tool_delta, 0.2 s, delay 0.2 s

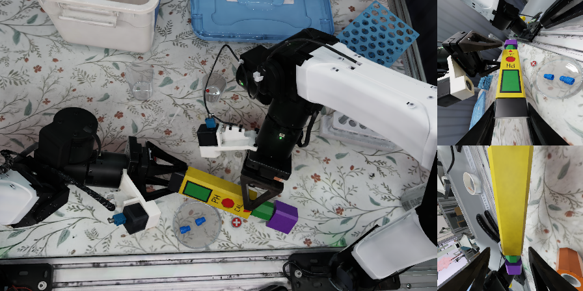R 121 585 137, -21 79 -58, 25 61 75, 59. L -4 606 165, 96 29 0, -24 80 -55, 44. Camera 694, 11 93 35, 99 -11 0

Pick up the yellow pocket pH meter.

R491503519499507499501 L500500500500500500456
